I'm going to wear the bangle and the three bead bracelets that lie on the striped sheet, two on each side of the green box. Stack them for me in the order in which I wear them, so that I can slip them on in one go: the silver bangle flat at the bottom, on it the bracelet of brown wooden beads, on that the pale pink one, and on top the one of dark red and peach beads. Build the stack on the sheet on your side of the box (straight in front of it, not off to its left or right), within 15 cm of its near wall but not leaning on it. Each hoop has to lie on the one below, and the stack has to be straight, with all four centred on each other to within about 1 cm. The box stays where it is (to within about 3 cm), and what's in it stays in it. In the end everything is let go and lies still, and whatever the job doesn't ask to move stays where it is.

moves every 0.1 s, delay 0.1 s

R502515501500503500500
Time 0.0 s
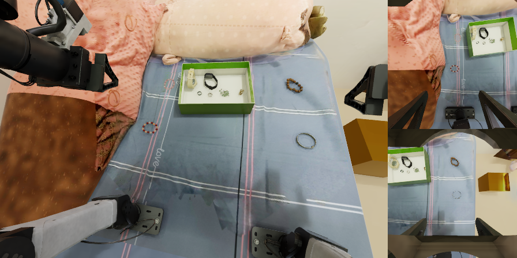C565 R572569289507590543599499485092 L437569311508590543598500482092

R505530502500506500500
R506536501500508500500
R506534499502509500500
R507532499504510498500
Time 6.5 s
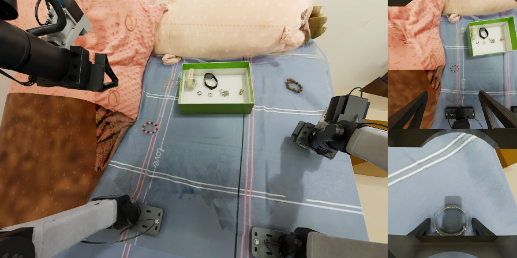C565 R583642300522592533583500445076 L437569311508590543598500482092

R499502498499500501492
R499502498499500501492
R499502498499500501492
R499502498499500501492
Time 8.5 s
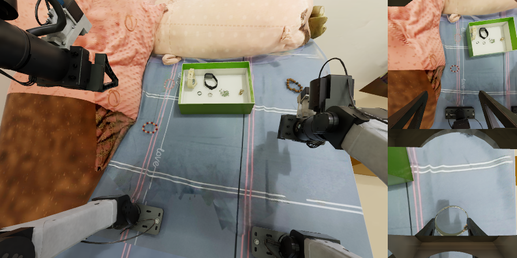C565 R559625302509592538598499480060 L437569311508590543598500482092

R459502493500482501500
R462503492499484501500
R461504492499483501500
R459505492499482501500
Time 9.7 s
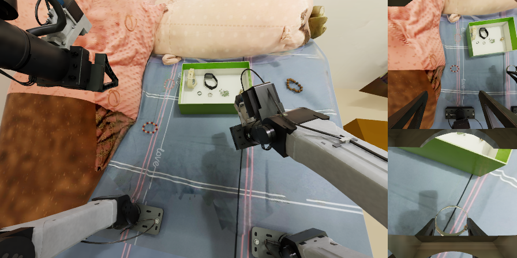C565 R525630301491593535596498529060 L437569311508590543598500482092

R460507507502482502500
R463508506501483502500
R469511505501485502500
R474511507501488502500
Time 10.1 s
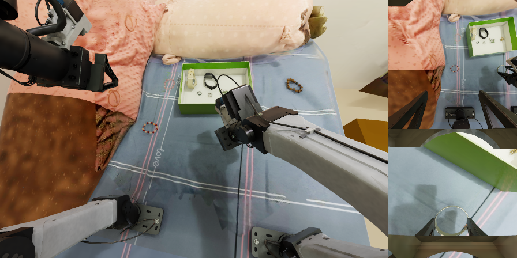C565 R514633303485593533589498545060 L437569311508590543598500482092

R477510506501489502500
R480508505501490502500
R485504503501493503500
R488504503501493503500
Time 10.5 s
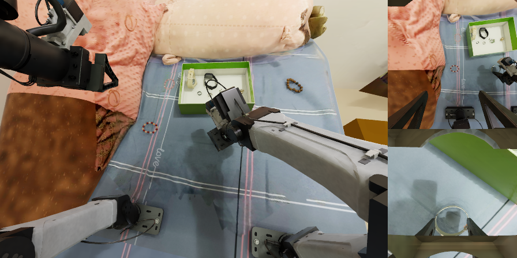C565 R509637305482593532585498552060 L437569311508590543598500482092

R490505503501493502500
R490506504500493502500
R491506503500493502500
R491503504501494503500
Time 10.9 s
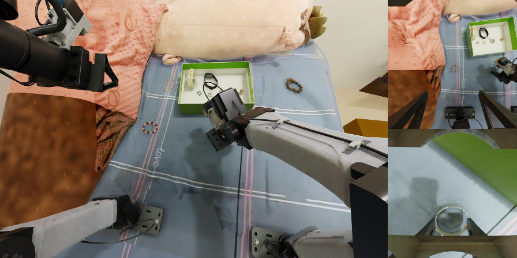C565 R507640305481593530582499557060 L437569311508590543598500482092

R492503503501493503500
R493504504501493502500
R494503503501494502500
R495501502501496502500
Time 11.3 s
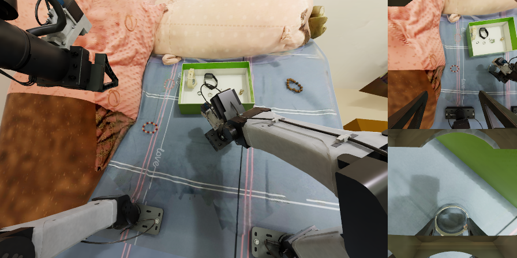C565 R506642306479593530580499560060 L437569311508590543598500482092

R495499502501497503500
R496499502501498503500
R496499501500498502500
R496499500500498502500
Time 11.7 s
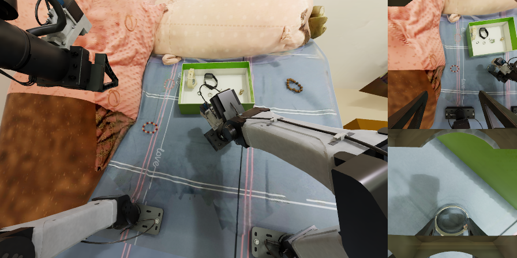C565 R505642306478593530579499561060 L437569311508590543598500482092

R496499501
R497499500
R497499500
R497499500
R497499500
R497499500
R497499500
R498500500
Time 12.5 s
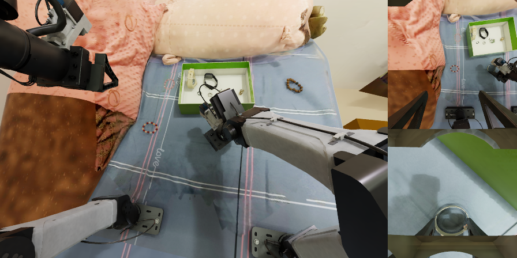C565 R505642306477593529578500562060 L437569311508590543598500482092

hold
hold
hold
hold
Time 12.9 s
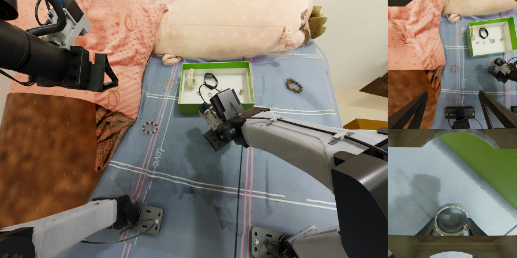C565 R504642306476593529578500563060 L437569311508590543598500482092

hold
R501500500500500500526
R501500500500500500526
R501500500500500500514
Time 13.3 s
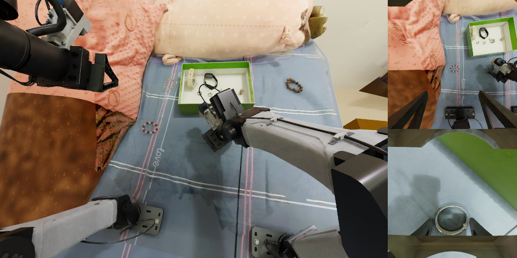C565 R504642306476592529578500563084 L437569311508590543598500482092

hold
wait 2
R501476500
R500451500
R514439502503504501500
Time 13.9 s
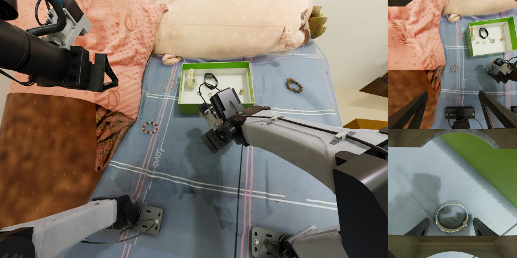C565 R506639304479595523578502563084 L437569311508590543598500482092

R526434508508509503500
R539453507506511502500
R542473507503511501500
R542484507502509501500
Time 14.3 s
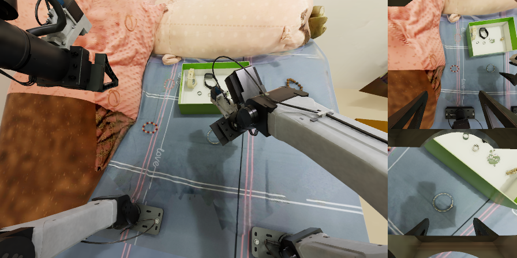C565 R515624307479593531584501555084 L437569311508590543598500482092

R528488503502505501500
R527487505503505501500
R530488506502506501500
R538489509501508500500
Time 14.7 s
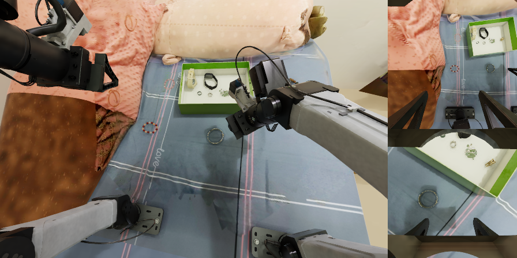C565 R526623310482593533588501547084 L437569311508590543598500482092

R528488507502505500500
R526489511502505500500
R529493512501505501500
R536494516501507500500
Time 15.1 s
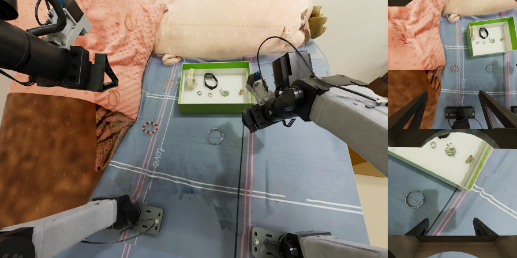C565 R537621314485592536592500539084 L437569311508590543598500482092

R526499510499505500500
R524501511499505500500
R527501514499506501500
R534501519499508501500
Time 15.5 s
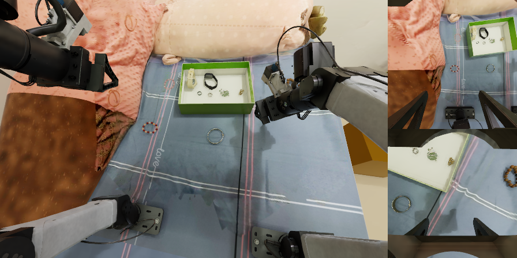C565 R548620319488592538595500531084 L437569311508590543598500482092

R525501514499506500500
R523502515499506500500
R526502518499506500500
R533503522499508501500
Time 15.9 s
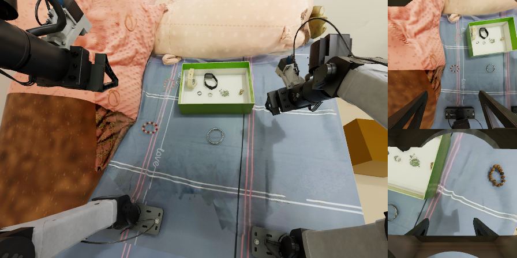C565 R558620325491591539597500523084 L437569311508590543598500482092

R524503515498507501500
R521504516498507501500
R522505521499507501500
R528507527499510501500
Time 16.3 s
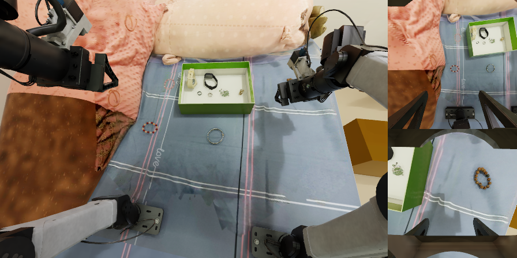C565 R567621333494591540599500516084 L437569311508590543598500482092

R523507517498509501500
R521509518498509501500
R521509523498510501500
R524511527498511500500
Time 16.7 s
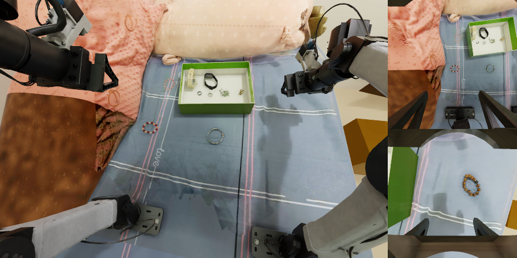C565 R576623343496591542600501508084 L437569311508590543598500482092

R521512519497510500500
R517513514497509500500
R514511512498509499500
R512511511498508499500
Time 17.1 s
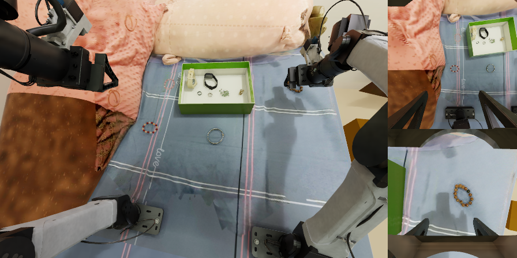C565 R580626349497591541600502502084 L437569311508590543598500482092

R511511509498507499500
R510510507498506499500
R509508504498506499500
R508508503498506499500
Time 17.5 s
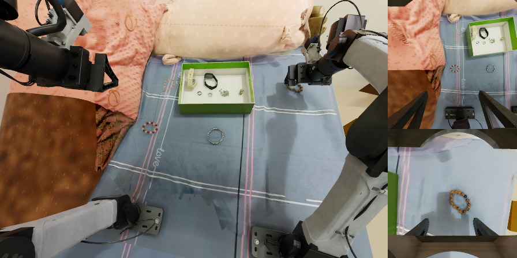C565 R583629353499591542600502498084 L437569311508590543598500482092

R507508503498506499500
R507510504497506499500
R507510504498506499500
R506509501497505499500
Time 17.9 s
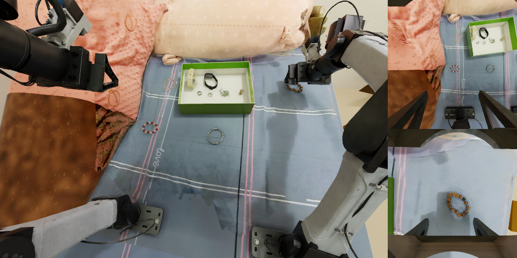C565 R584630355500591542600502496084 L437569311508590543598500482092

R505506499498505499500
R505504499498504499500
R504504498498504499500
R504503498498503499500
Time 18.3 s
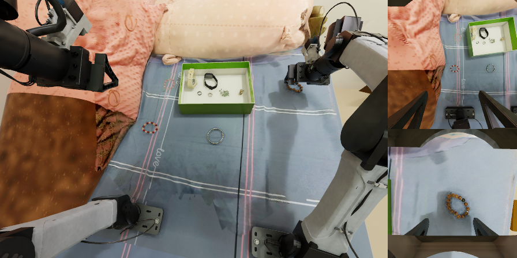C565 R584631355500591541600503494084 L437569311508590543598500482092

R504504498498503499500
R504503498498503499500
R504504498498503499500
R504504498498503499500
R504504498498503499500
R504504498498503499500
R504504498498503499500
R503504498498503499500
R502503498498502499500
R501502498
hold
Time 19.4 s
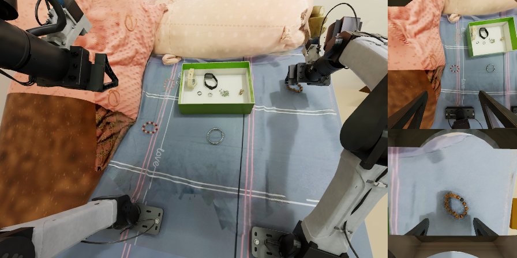C565 R585632355502592540600502492084 L437569311508590543598500482092

hold
hold
R503509503500501500500
R505516506
R506521508501501500500
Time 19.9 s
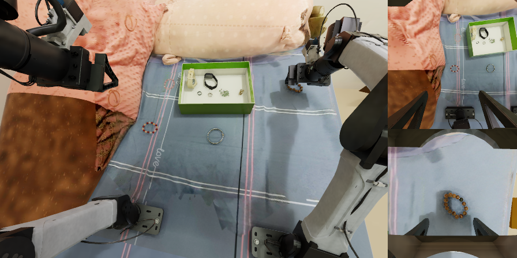C565 R585633355502592540600501492084 L437569311508590543598500482092

R506518507
R505513506
R504510506502501499500
R504508506
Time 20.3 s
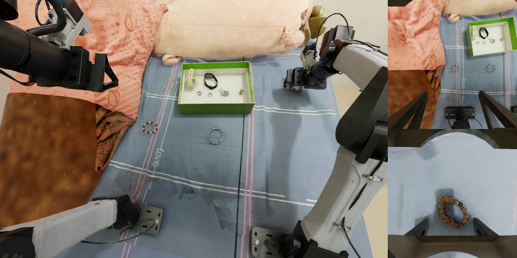C565 R587639357502592540600501491084 L437569311508590543598500482092

R503508504
R502509502
R503511502
R504511503
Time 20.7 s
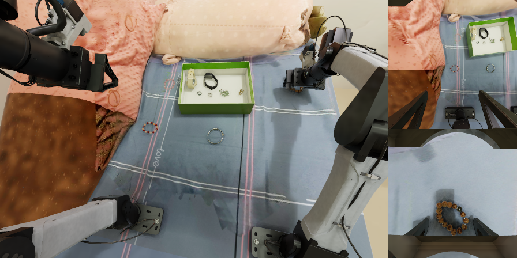C565 R588641358503591541600501490084 L437569311508590543598500482092

R504507503
R503502504
R502503502
R501503502
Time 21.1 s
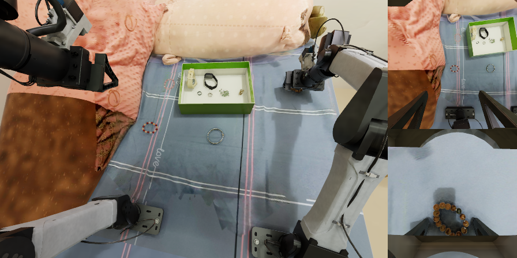C565 R588643359503591541599501490084 L437569311508590543598500482092

R501503502
R501502502
R501502502
R501503502
R501502502
R501502502
R501502502
R501503501
R501502501
R501503501
R501503501
R501503500
R501502500
R501503500
R500503500
R500503500
R500502500
R500503500
R501503500
R500502500
R500503500
R500503500
R500503500501500500495
R501503500501500500495
R500503499500500500492
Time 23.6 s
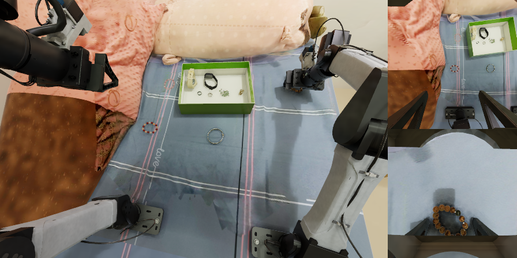C565 R589643360504591542599500490081 L437569311508590543598500482092

R499504497499500501492
R499504497499500501492
R499504497499500501492
R499504497499500501492
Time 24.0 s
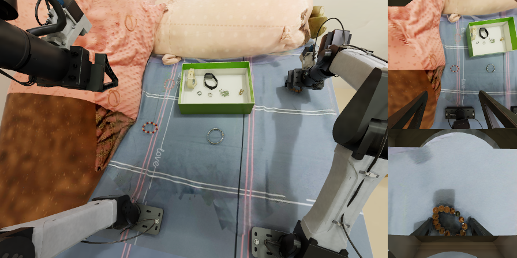C565 R589643360504590543599500490070 L437569311508590543598500482092

R499504497499500501492
R498504497499500501492
R498504497499500500492
R499504497499500500492
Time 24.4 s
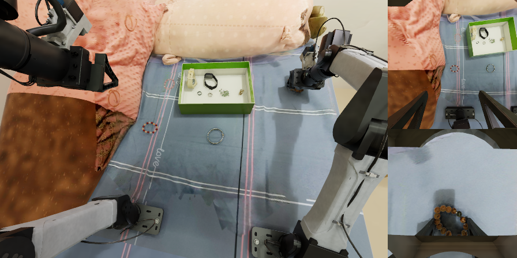C565 R589643360504590543599500490058 L437569311508590543598500482092

R499504497499500500492
R498504497499500501495
R498504497499500501495
R496490491499500500506
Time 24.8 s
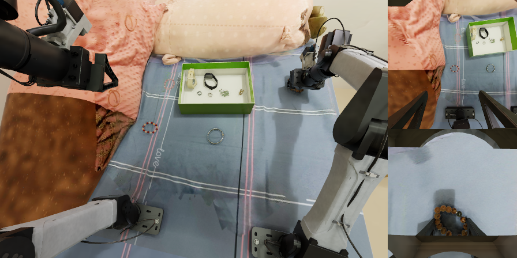C565 R589643360504590543599500490057 L437569311508590543598500482092

R495477486
R493463480
R494460482
R490456481504497499500
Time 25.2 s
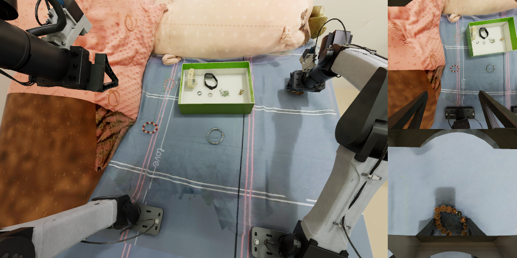C565 R588641356503592538599502489057 L437569311508590543598500482092

R484457474504495499500
R478460467504493499500
R483465480505493498500
R479469481505492498500 L506510509500502500500
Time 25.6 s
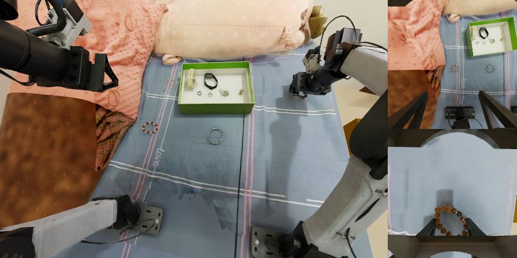C565 R585634346502593537600501490057 L437569311508590543598500482092

R472474478504490499500 L512519517499505500500
R464475471503489499500 L517529522498507500500
R470474482505490499500 L513524515496505500500
R469474483506490499500 L511526514496505500495
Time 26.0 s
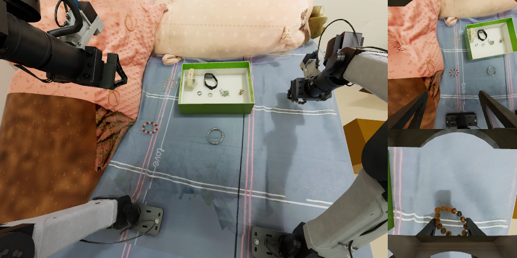C565 R578631337501593536600501497057 L440575318510590543597500477092

R466477480505490500500 L511526518498506501495
R459479473504489500500 L514533522498507501500
R467480482505491500500 L511527514497506501500
R467480482505491500500 L510527514496507501500
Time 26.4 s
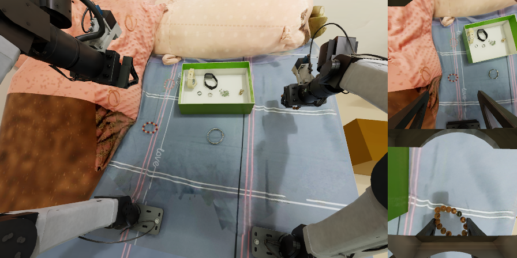C565 R570629331499593537600500502057 L443582324512590543596500473088

R466482480504491500500 L510527519498508501500
R459483474503489500500 L512533524498509500500
R468483482504491500500 L510528514496508500500
R469485481504492500500 L511527514496508500495
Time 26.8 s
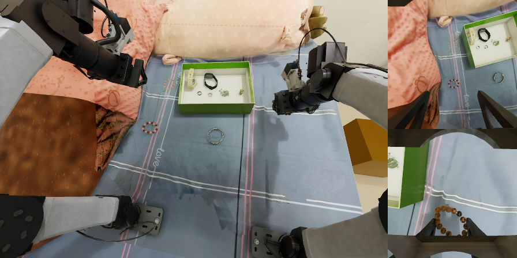C565 R561626324496593537600500510057 L445590331513590541595501469088

R466488478503492500500 L512526520498509500495
R458488474503491500500 L513532525498510500495
R469486483504494500500 L511526515497509500500
R471488483504495500500 L511524515497509499500
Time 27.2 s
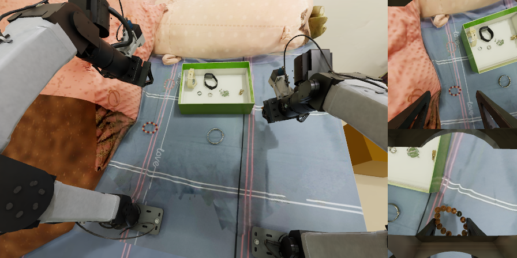C565 R549625317492593537598501520057 L447599339515591538593500463081

R468490480503495501500 L511524520499510499500
R460492476502493500500 L513530527499511499500
R471490483503495500500 L511521519499509499500
R472492484503496500500 L511517521500509499500
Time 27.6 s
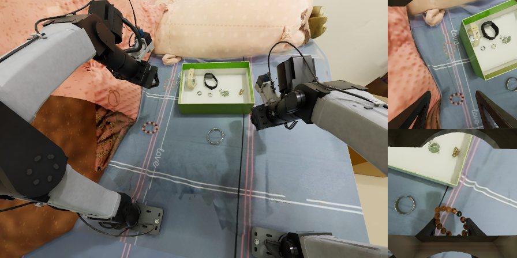C565 R540624313489593536597501525057 L449608344517592534590499457081

R469495482502496500500 L512513527503509499500
R460496478502494500500 L513520533502510499500
R472494484502496500500 L511517522500509499500
R473496487503497500500 L511518522501509499500
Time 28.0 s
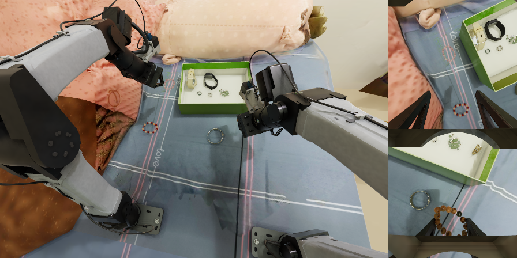C565 R529625308487593534595502532057 L450615351519593532588499452081

R469498488503496500500 L511516526502510499500
R463501487502495500500 L512519530502510499500
R472500489502496501500 L511518523501509499500
R479504492501498500500 L510516519501508499500
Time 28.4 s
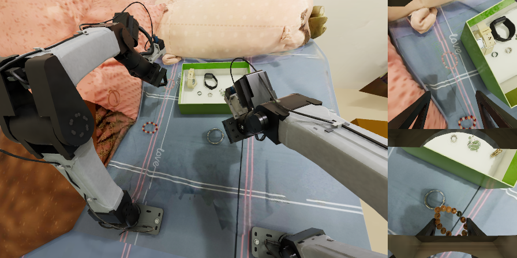C565 R518625305484593534593502537057 L451622358520593530585499447081

R483508494499498499500 L510511518502507499500
R484511494498498498500 L510509518503507498500
R486509496498498498500 L510510515502506498500
R487504499 L510508513502506498500
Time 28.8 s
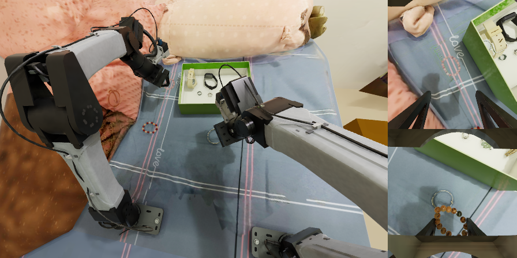C565 R513629303485594531592502539057 L452628363522593529582498443081

R489499502 L509505511502505499500
R490498504502499500500 L509504510502505499500
R490498505502498500500 L508504511502505499500
R489498506502497500500 L508506511502505499500
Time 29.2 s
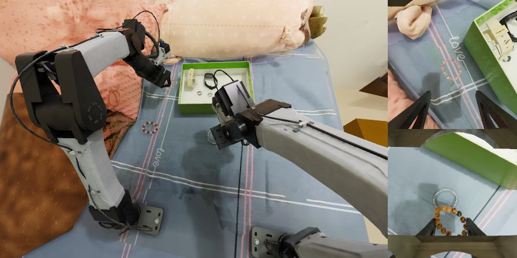C565 R511632302486595528592502540057 L453630365522593529581499441081

R488497507503497500500 L508507511501505498500
R489494507504497501500 L508505509501504498500
R491493506504498501500 L508502507501504498500
R493491505504498501500 L507499505501503498500
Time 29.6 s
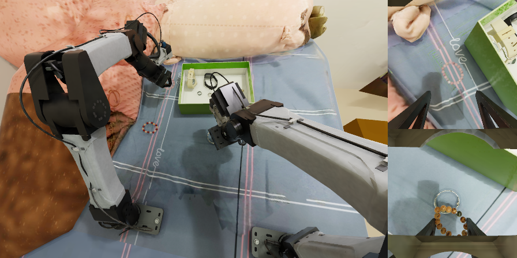C565 R510633302486595527591502541057 L453632366523593528580499440081

R493491505504498501500 L507499504501503498500
R493491505503498501500 L506499504501503499500
R493491505503499501500 L506500503501503499500
R493492505504499501500 L506500503501503499500
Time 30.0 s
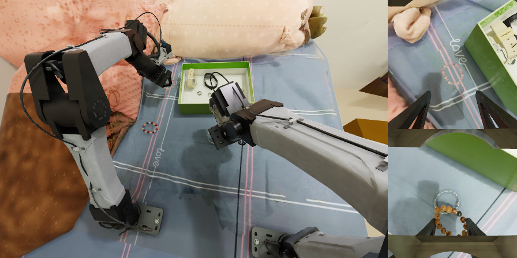C565 R510633302486595527591502541057 L453632367523593528580499440081

R494492504503498501500 L506500503501503499500
R494492503503498501500 L506500503501503499500
R494493503503498501500 L506500503501503499500
R494492503503498501500 L506500503501503499500
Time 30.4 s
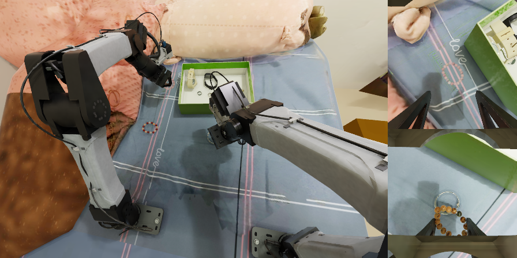C565 R510633303485595528591502541057 L453632367523593529580499440081

R494492503503498501500 L505500503
R494493503503498501500 L503500502
R494493503503499501500 L501500502
R494493503503498501500
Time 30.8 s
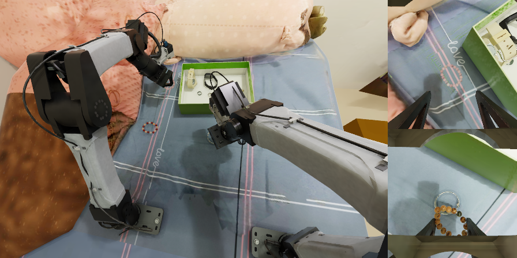C565 R510633303485595528591502541057 L455632367524593529578499438081

R494493503503498501500
R494493503503498501500
R494493503503498501500
R494493503503498501500
R494493502503499500500
R495493503503499500500
R495493503
R497493503
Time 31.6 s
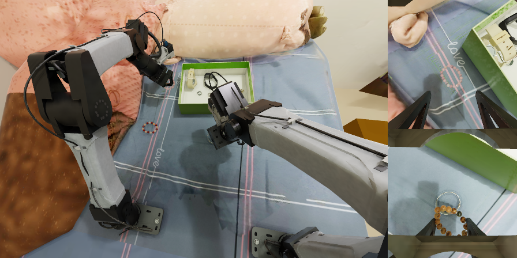C565 R509633303485595528591502541057 L455632368525593529578499438081

R496493504
R496493503
R494499506502499501500 L501509503
R491504508502498501500 L503516506
R490508508 L503521506
R491505505 L503517503
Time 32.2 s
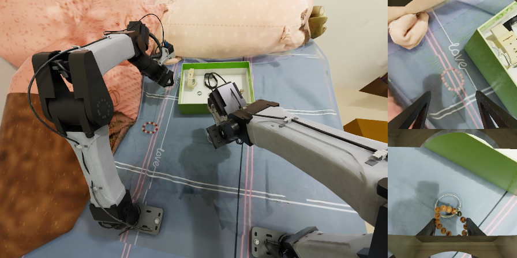C565 R508635304485595528591502541057 L455635369525592529578499438081

R491504505 L503512503
R491503505502498501500 L503509504
R491505504 L503509504
R492505503 L503509503500500500500
